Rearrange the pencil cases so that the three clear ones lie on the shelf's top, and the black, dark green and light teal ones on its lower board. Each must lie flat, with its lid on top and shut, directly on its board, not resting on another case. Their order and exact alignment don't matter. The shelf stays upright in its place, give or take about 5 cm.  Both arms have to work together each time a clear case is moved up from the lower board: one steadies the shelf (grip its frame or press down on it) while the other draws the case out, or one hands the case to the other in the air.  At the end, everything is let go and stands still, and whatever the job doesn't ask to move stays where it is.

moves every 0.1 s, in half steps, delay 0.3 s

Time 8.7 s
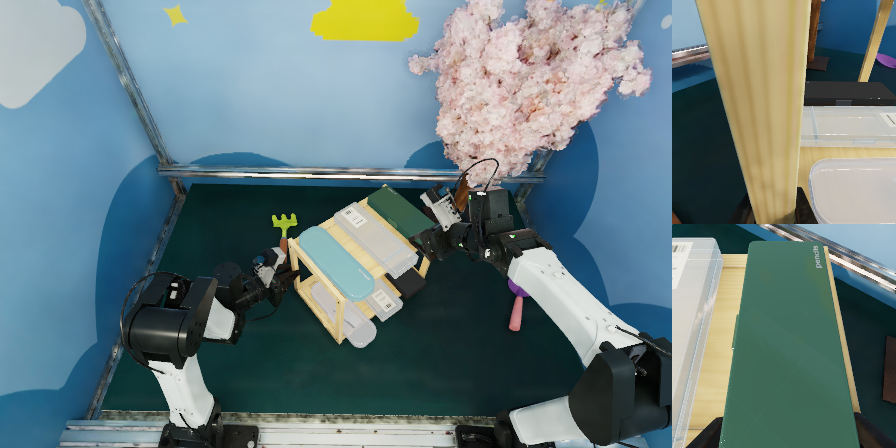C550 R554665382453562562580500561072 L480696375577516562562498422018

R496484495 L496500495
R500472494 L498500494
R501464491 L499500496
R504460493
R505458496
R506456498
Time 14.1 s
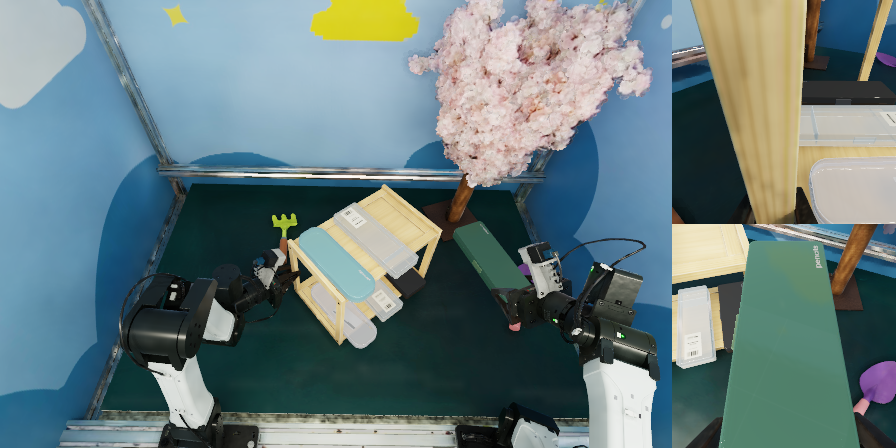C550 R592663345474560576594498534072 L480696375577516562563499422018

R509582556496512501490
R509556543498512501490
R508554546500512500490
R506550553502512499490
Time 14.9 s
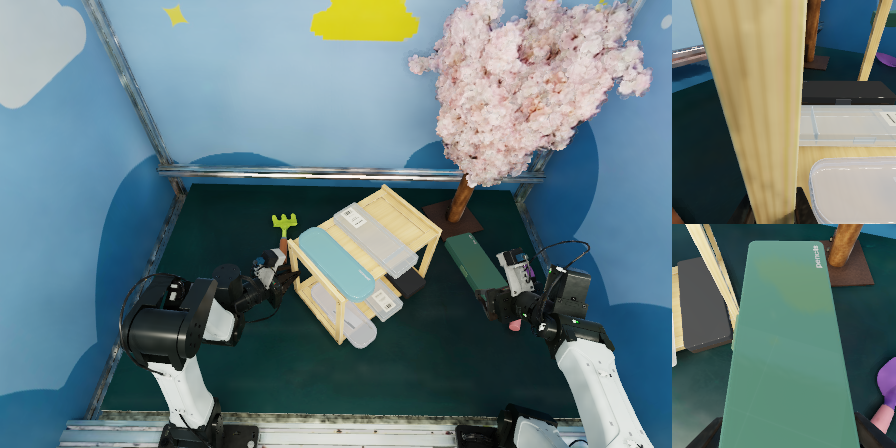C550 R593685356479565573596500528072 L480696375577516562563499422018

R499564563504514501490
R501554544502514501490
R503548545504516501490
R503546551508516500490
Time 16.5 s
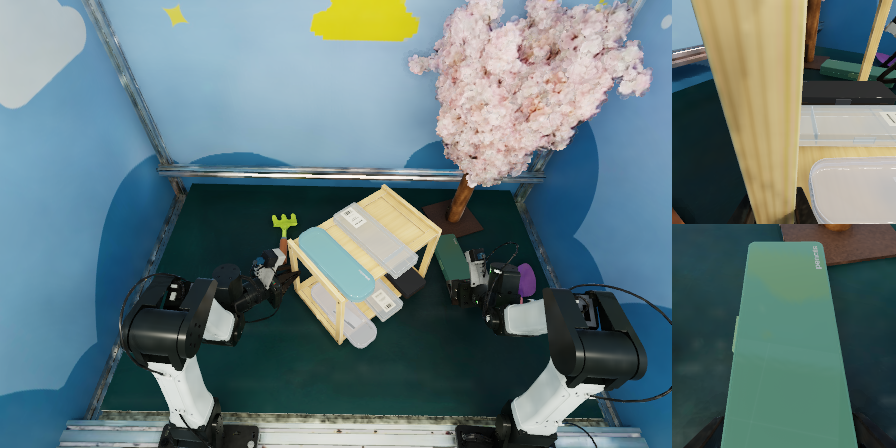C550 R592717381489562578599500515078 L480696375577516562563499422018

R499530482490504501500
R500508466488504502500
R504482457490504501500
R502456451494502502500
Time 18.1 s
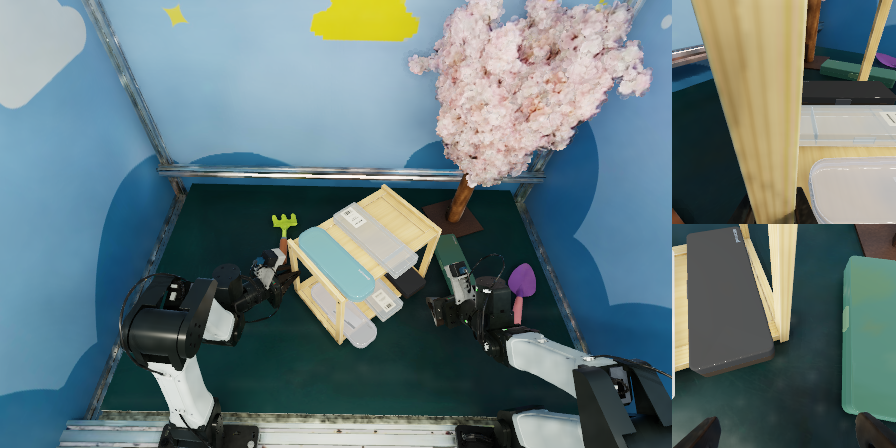C550 R572707364474562574595500533083 L480696375577516562563498422018

R453504469498486499500
R453504469498486499500
R443504465498482499500
R451502471498486501500
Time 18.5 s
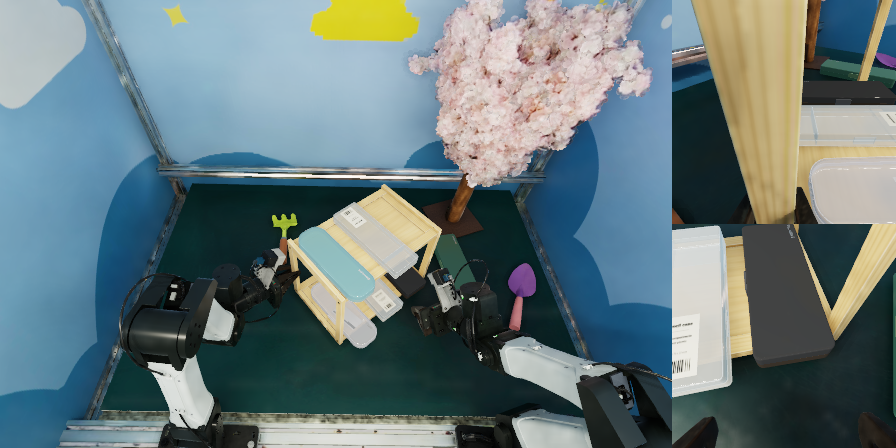C550 R562707359466562570590500543086 L480696375577516562563498422018

R474500483498494501500
R481500487500496500500
R481500487500496500500
R479500486500494500500
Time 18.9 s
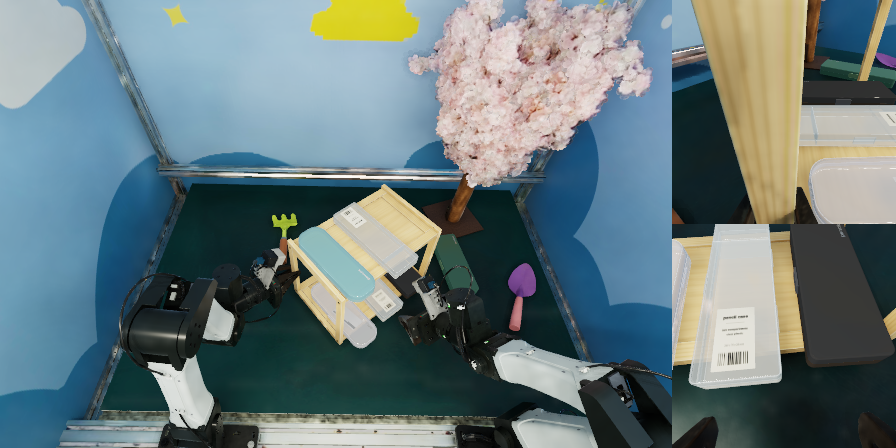C550 R552708354459563566585500553086 L480696375577516562563498422018

R482500489500494500500
R485500492
R486500494500496500500
R485500492
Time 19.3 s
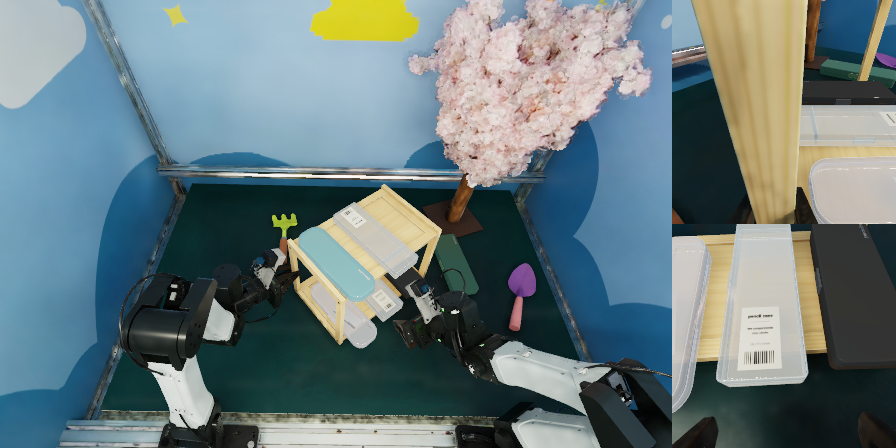C550 R549708352456563564583501556086 L480696375577516562563498422018

R486500494500496500500
R489498497
R494498500
R497496503
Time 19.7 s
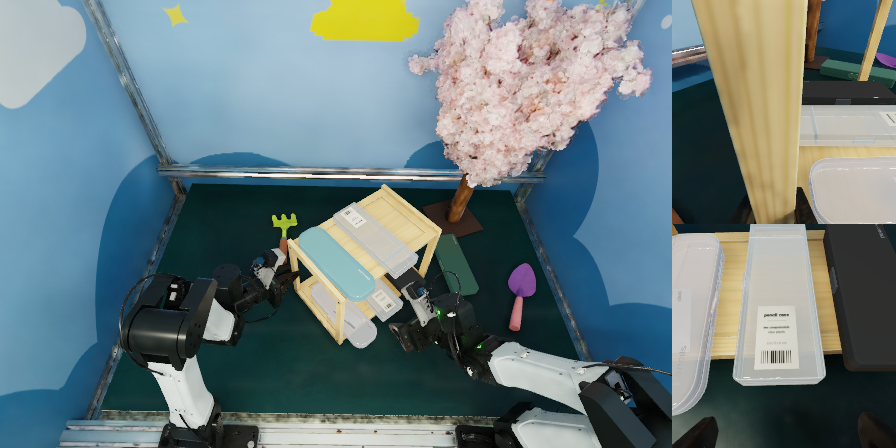C550 R546709350454563563581501558086 L480696375577516562563498422018

R499494502
R499494502
R499494504
R499494502
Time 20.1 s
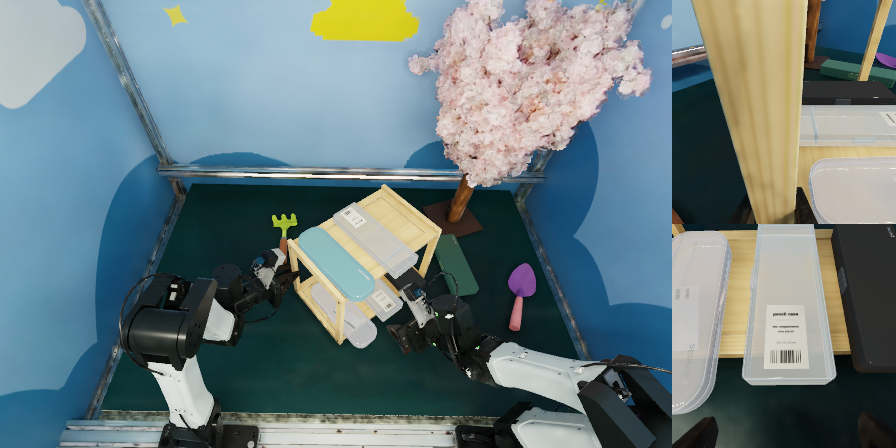C550 R545709349454564562581501559086 L480696375577516562563498422018

R499494502
R499496502
R499496502
R499494502
R499496502
R499496502
R499496502
R485500519
R473506535502498499500
R465516549
R463522549
R467520542
R469516537
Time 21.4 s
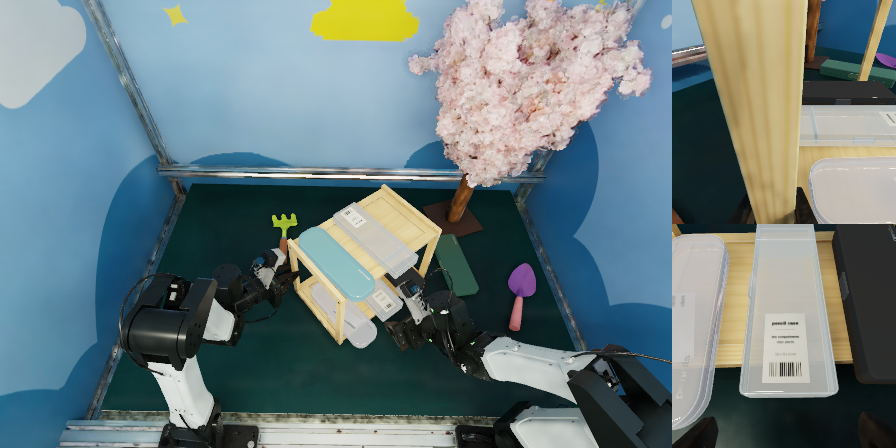C550 R543710352454564562581501559086 L480696375577516562563498422018

R478508532
R485508527
R493504517
R499504509
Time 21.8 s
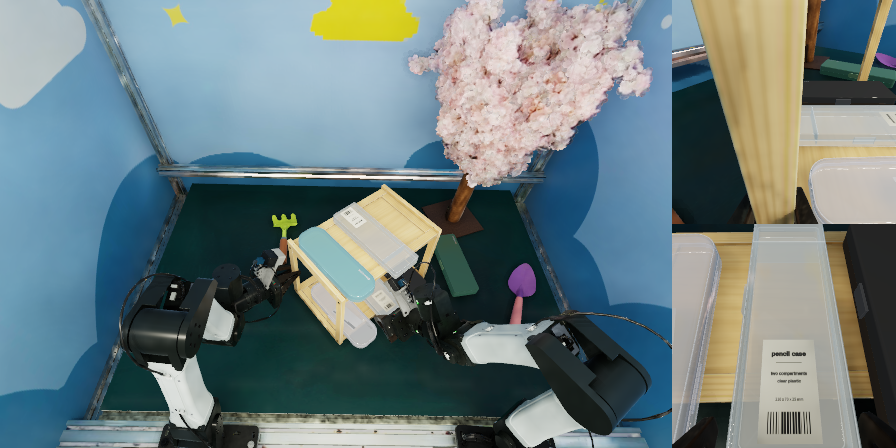C550 R538714358454565561580500560086 L480696375577516562563498422018

R501504504
R501506504
R502506501
R502506501
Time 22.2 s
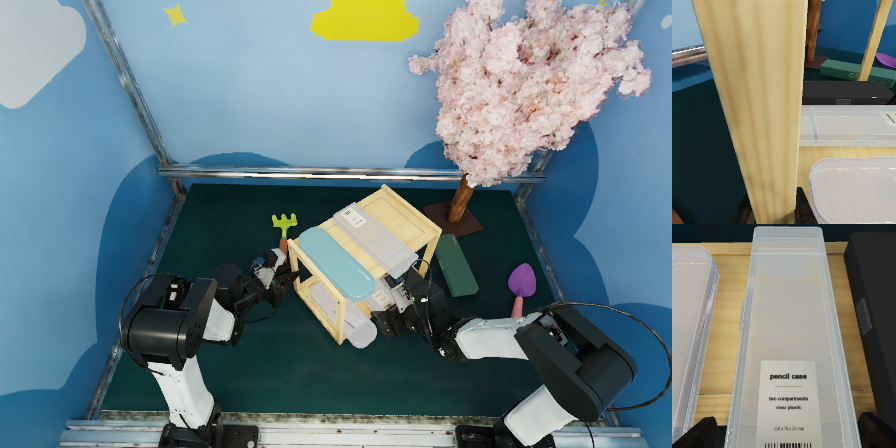C550 R536714361453563562580500560086 L480696375577516562563498422018

R502506501
R502506501
R502504499498500501471
R500502500500500500471
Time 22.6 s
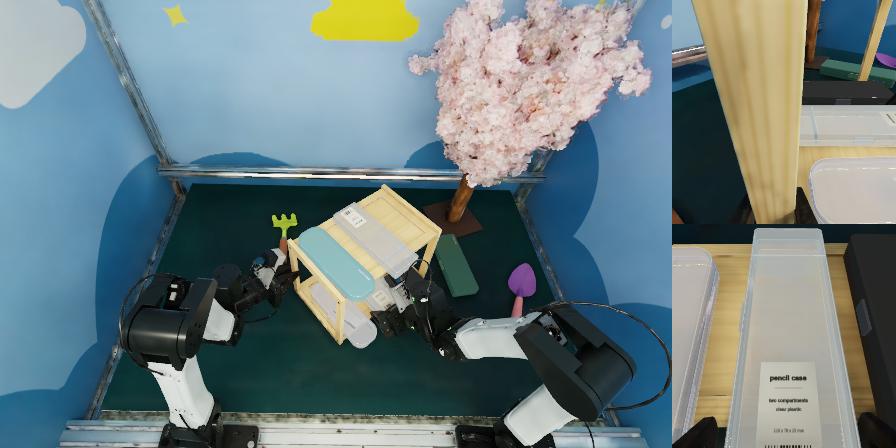C550 R536714361453563562580500560086 L480696375577516562563498422018

R500500500500498500484
R500500500500498500487
R500500500500498500487
R500500500500500500487
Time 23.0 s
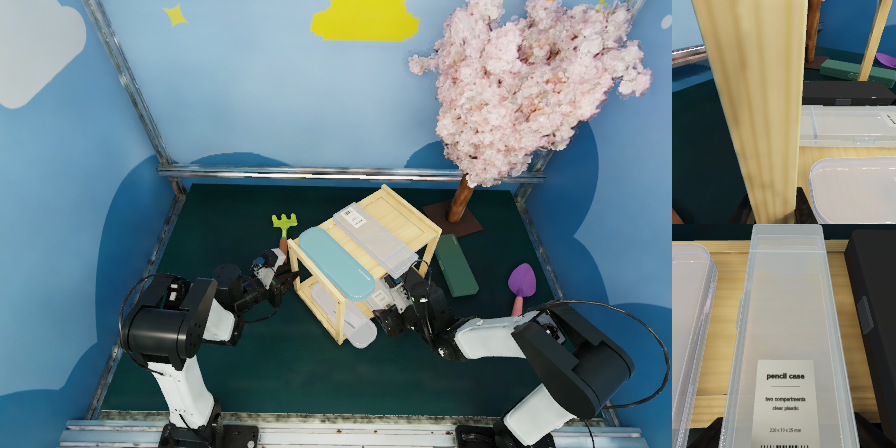C550 R536715361454563562580500560070 L480696375577516562563498422018

R514494483
R527488465
R542476447
R550466439500498500490
R561448433
R571440424
R581438417493500496490
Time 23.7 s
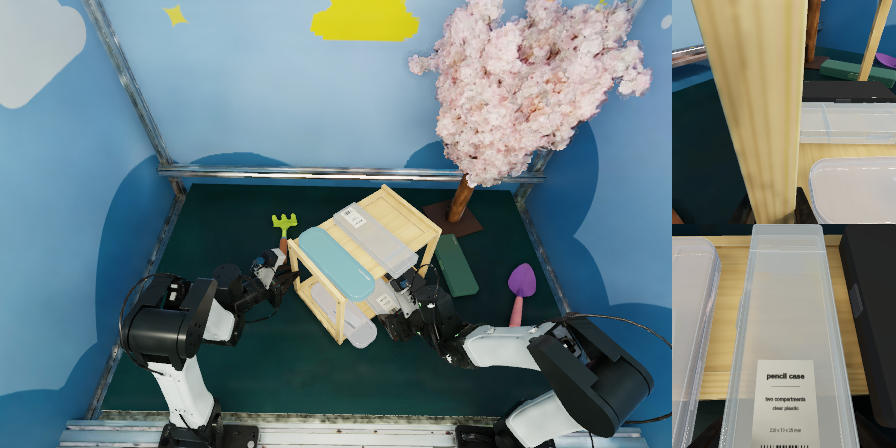C550 R540712357454563563581500559071 L480696375577516562563498422018

R588448410488504493490
R593466407480510489490
R593472407476516489490
R589460410474522489490
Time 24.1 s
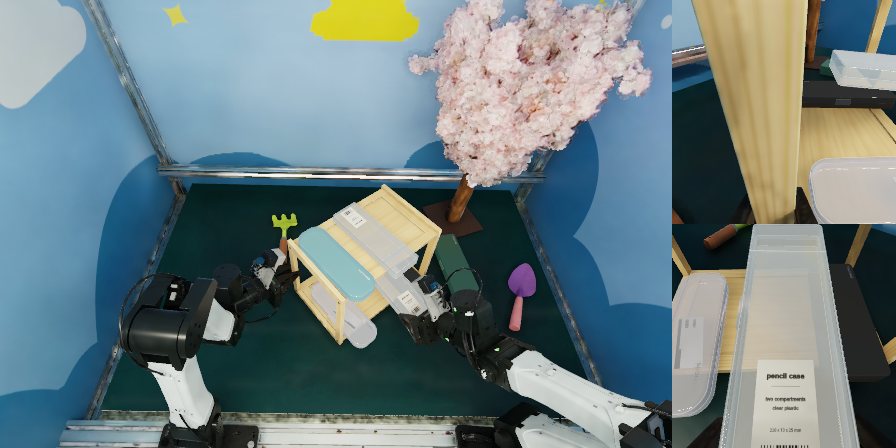C550 R551696349453555569582499557071 L480696375577516562563498422018

R589452410476526491490
R583448416479528494490
R577450424480528496490
R558440444487524498490
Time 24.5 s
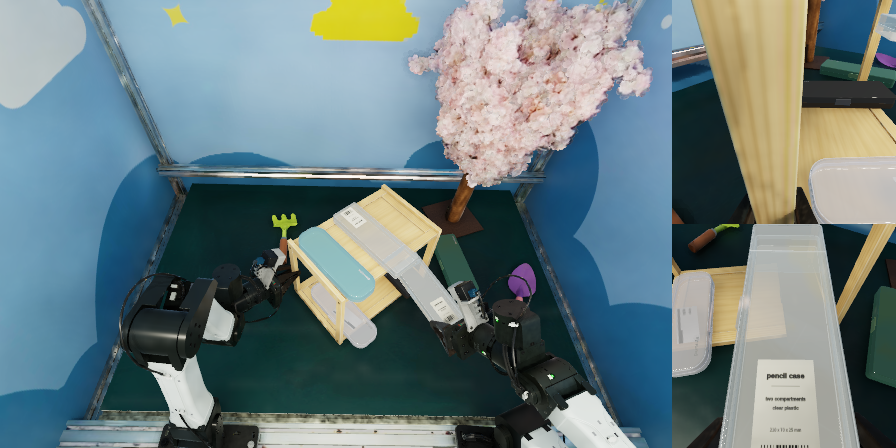C550 R566684338462558573588499547071 L480696375577516562563498422018

R542418466496518501490
R515416493502504501490
R498426515503494503490
R488462516499490502490
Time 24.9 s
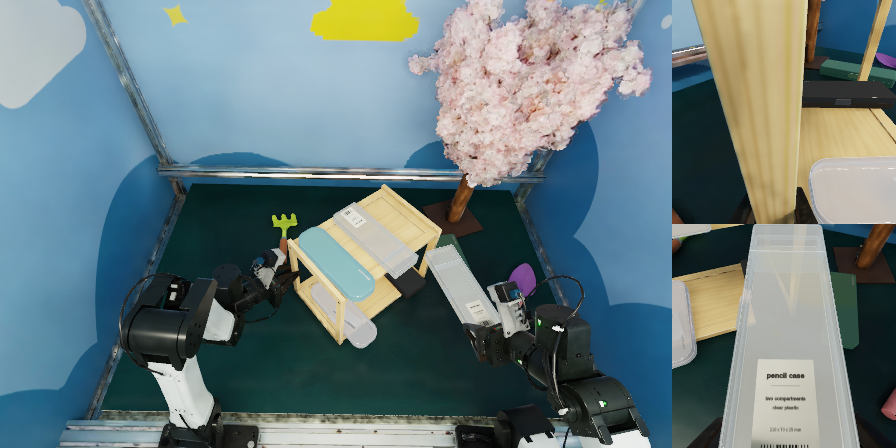C550 R578671331476561576595500531071 L480696375577516562563498422018

R489484505498490501490
R488492495502492501490
R491490492504494501490
R493488492504494501490
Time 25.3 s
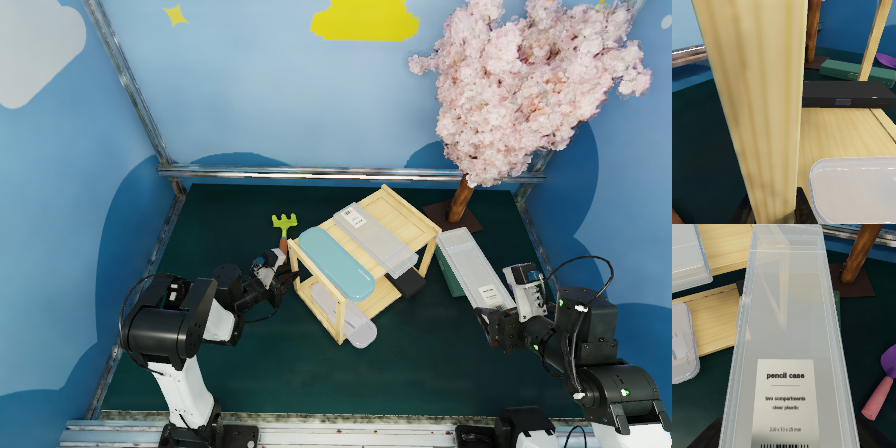C550 R580661333477560577596500528071 L480696375577516562563498422018

R494488494504496501490
R494490494504496501490
R496492495
R497496497
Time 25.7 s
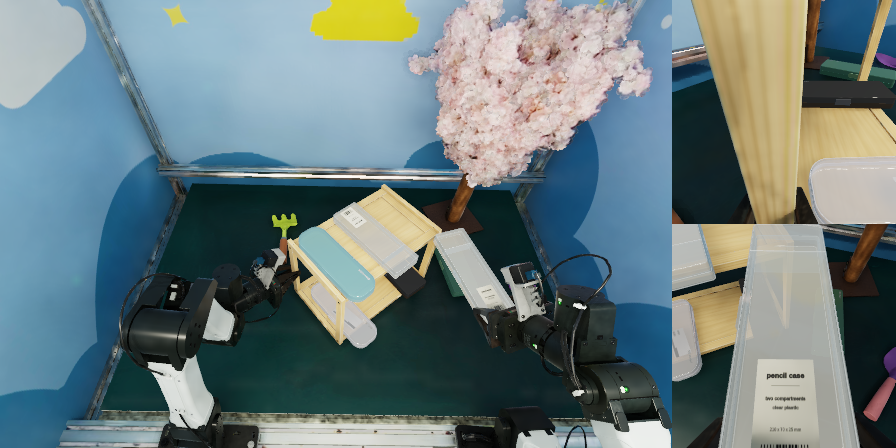C550 R579661333476560576595500530071 L480696375577516562563498422018

hold
hold
hold
hold
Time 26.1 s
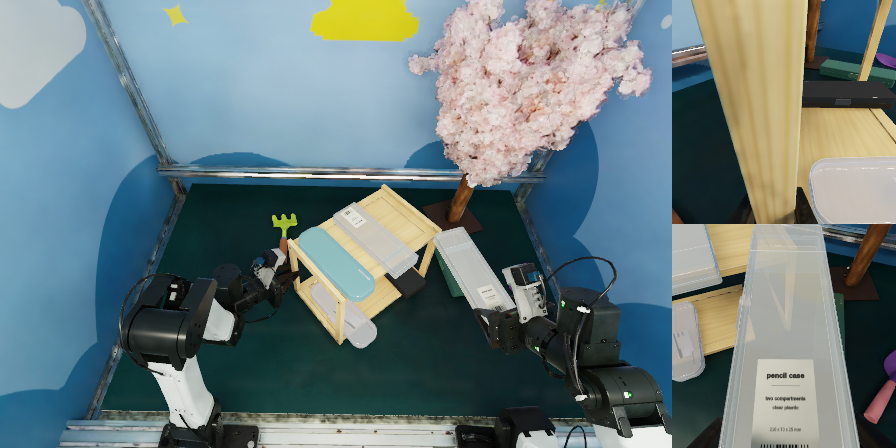C550 R579660332475559577595500531071 L480696375577516562563498422018

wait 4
R491492526498494501490
R480482552498488499490
R469476576498480499490
R462474589500476500490
R458468588504474501490
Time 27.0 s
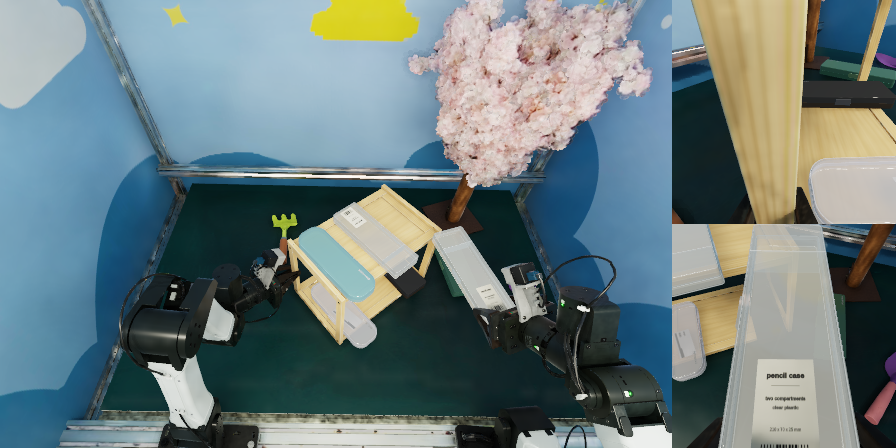C550 R578659333474560576595500532071 L480696375577516562563498422018

R467470562509480501490
R462470562511476501490
R459478565509474501490
R451476578509470501490
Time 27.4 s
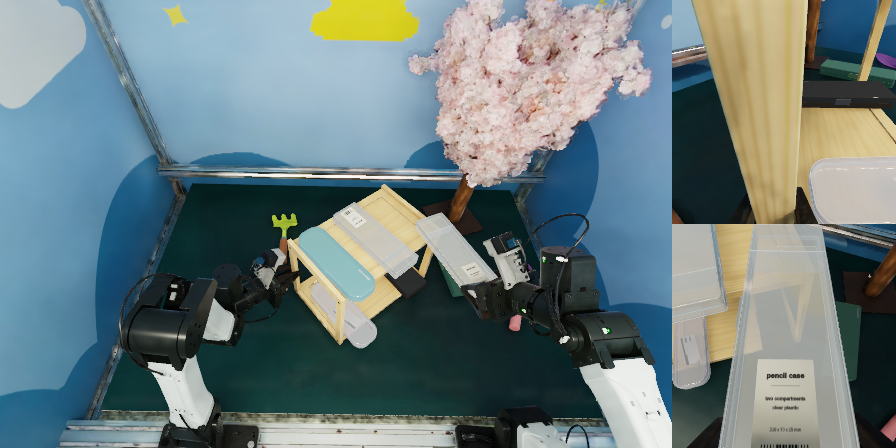C550 R573657346467565569591502541071 L480696375577516562563498422018

R461480562509476501490
R460494560504476501490
R456490562506476500490
R452490569507474502490
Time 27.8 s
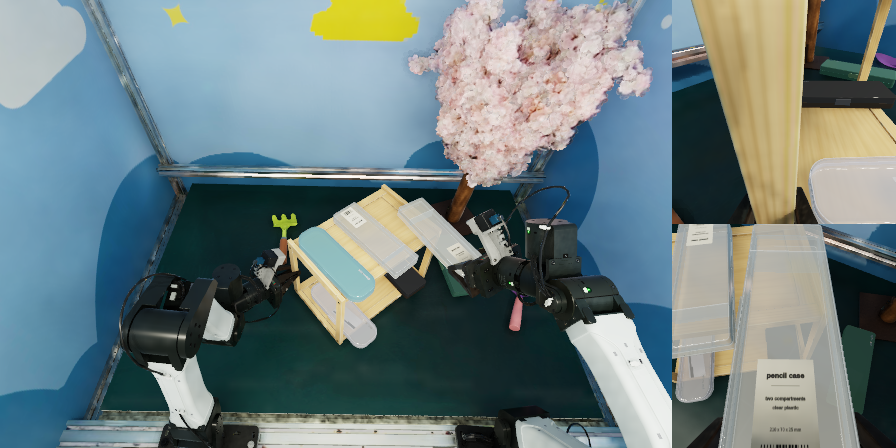C550 R568655356460564565586502551071 L480696375577516562563498422018

R455498570504478501490
R459500565504482501490
R470496545505488503490
R481494527505492503490
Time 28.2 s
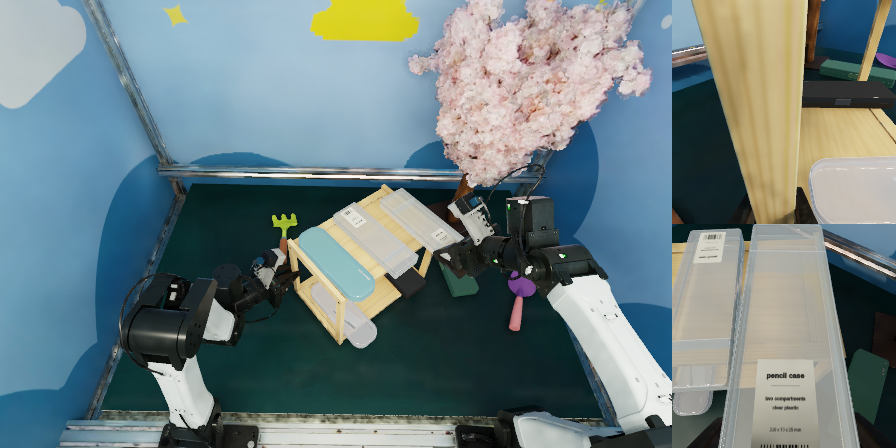C550 R562656366454565560580502560071 L480696375577516562563498422018

R492496509505496503490
R494496506
R494498506
R495498504
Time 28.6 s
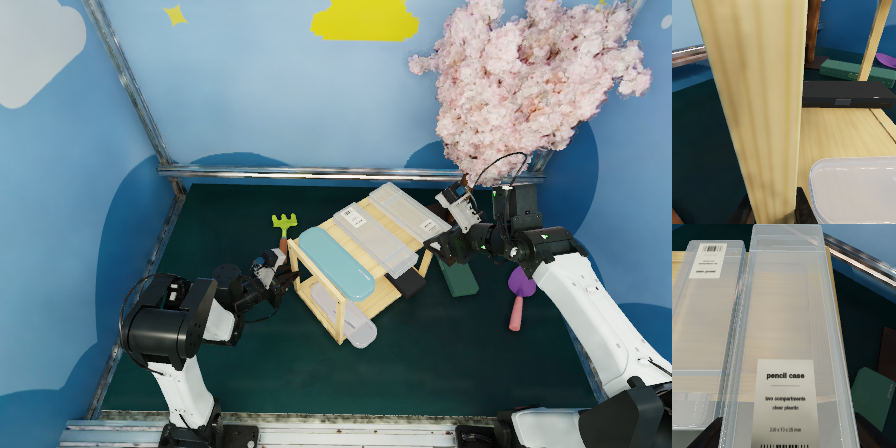C550 R558656372451565558577501564071 L480696375577516562563498422018

R495526506
R496554507
R495568506
R499568502
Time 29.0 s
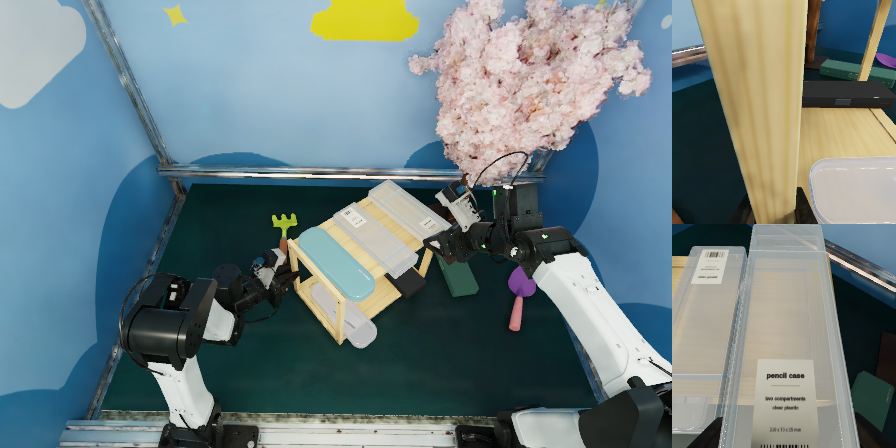C550 R558655372450563559577501564071 L480696375577516562563498422018

R497544505
R497532505
R499522502500500500514
R500518500498500501511
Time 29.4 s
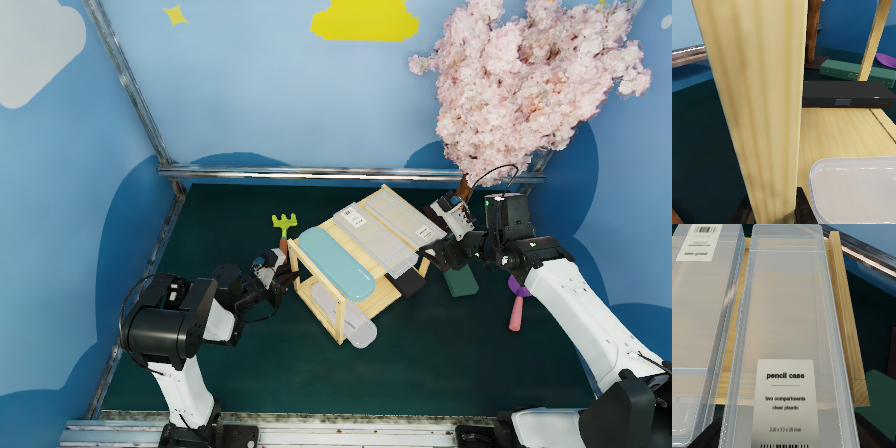C550 R557663373449564558576501565071 L480696375577516562563498422018

R502516499498500499508
R503522495493500498500
R504524493493502498500
R506526492491502499500
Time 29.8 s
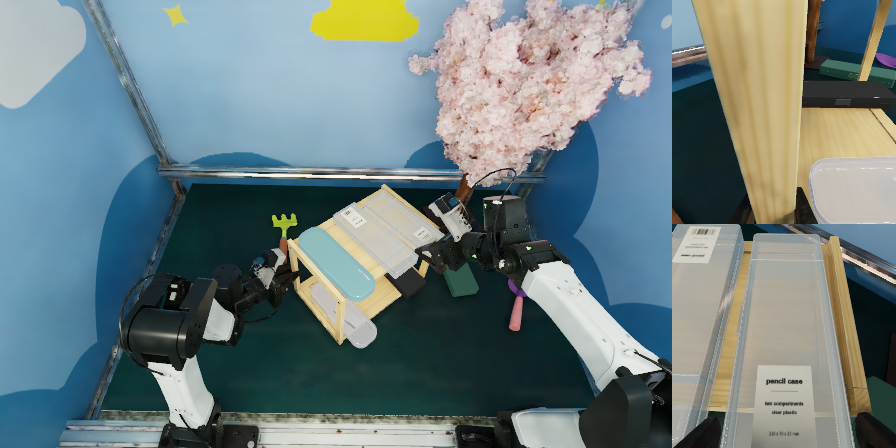C550 R556664374448561560576500565082 L480696375577516562563498422018

R510514486491502499500
R513498481493502498500
R520480475493502498500
R522464470
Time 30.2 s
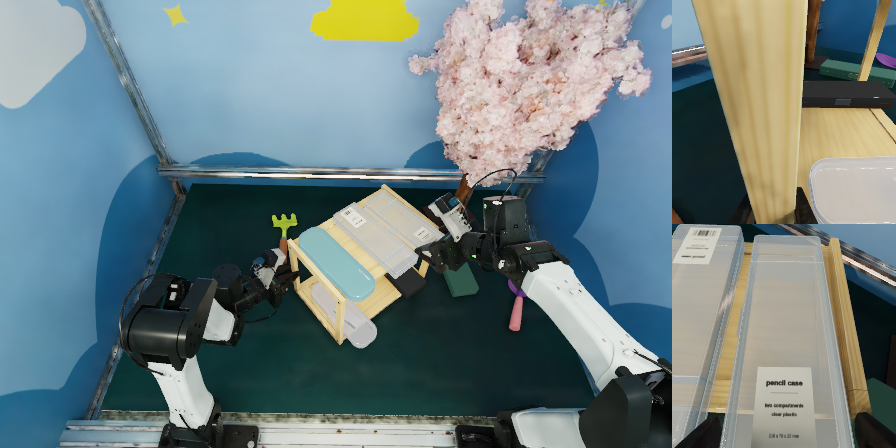C550 R556664374448561560576500566081 L480696375577516562563498422018

R523444466
R522434464
R497442449499502498500
R474456437495504497500
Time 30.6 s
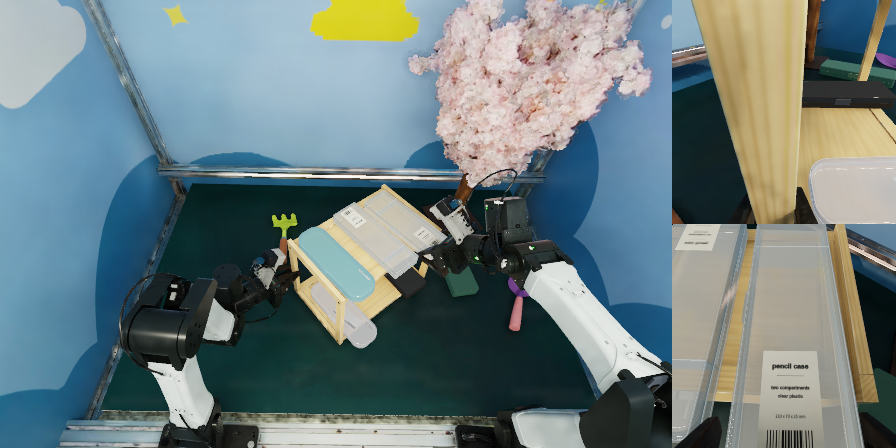C550 R558664372449564558575501566081 L480696375577516562563498422018

R472472444493506496500
R465482446493510496500
R464488450492514494500
R454492445492514494500
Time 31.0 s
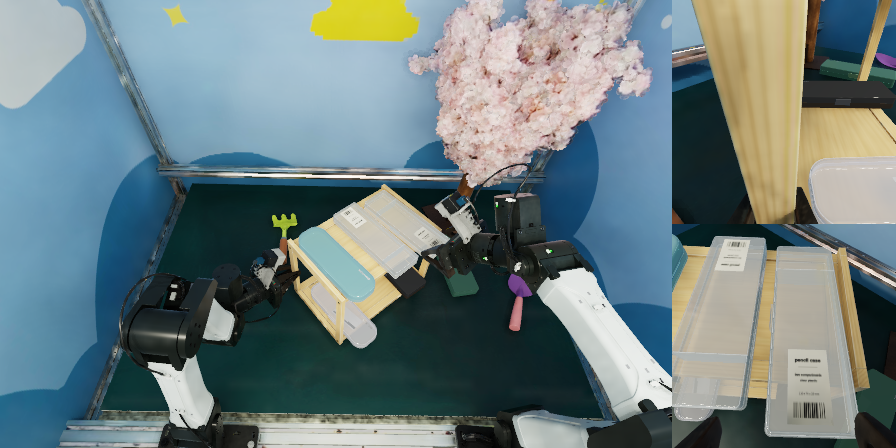C550 R555656365448563558574500567081 L480696375577516562563498422018

R453494448492516494506
R456496453494518495506
R457498455494520495500
R457496457497520497500
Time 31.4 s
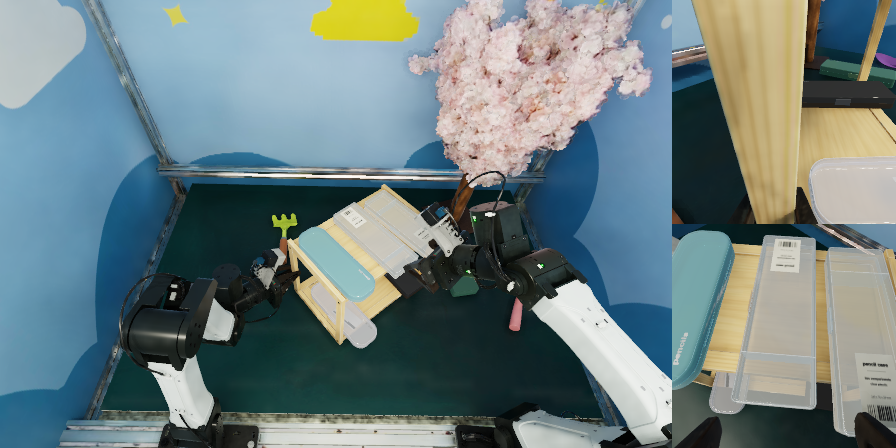C550 R544654355447566554572500570082 L480696375577516562563498422018

R461494462497522497500
R470492471499522498500
R478492484499522498500
R495494497501520498500
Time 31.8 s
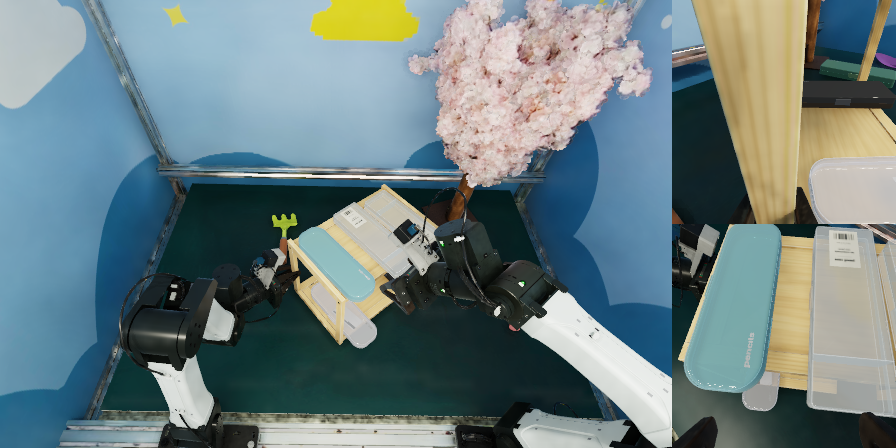C550 R532656345448569551571501571087 L480696375577516562563498422018

R498494501501518498500
R498492499501516498500
R493492496501514498500
R495492497502512499500
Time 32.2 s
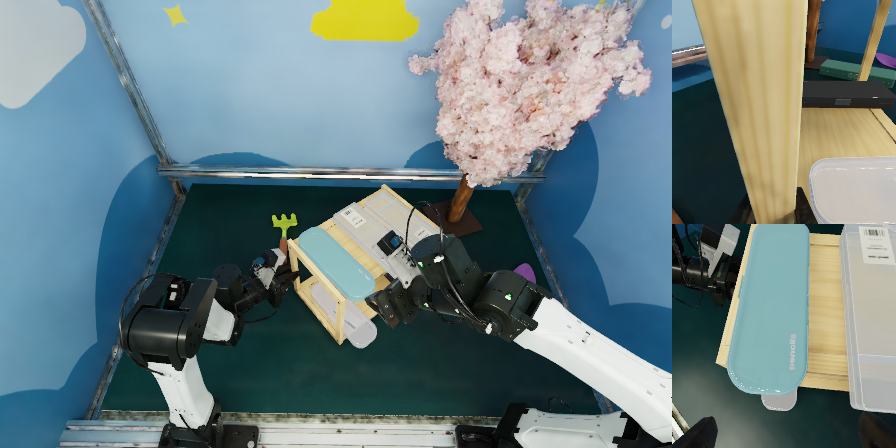C550 R526656340450570552573501569087 L480696375577516562563498422018

R498492501502514499500
R500492500502512499500
R498492501504512499500
R496492501504512499500
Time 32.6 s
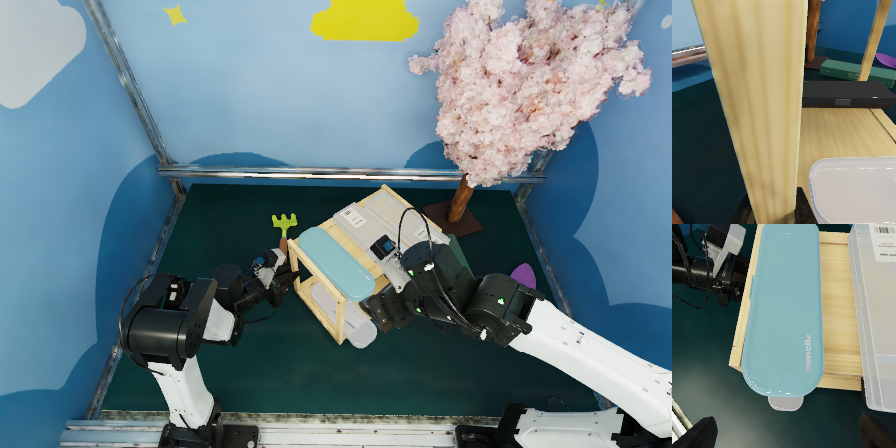C550 R523657338451570552574501568087 L480696375577516562563498422018

R501490504504512499500
R505488509504512499500
R510486512504512499500
R510486512504510501500
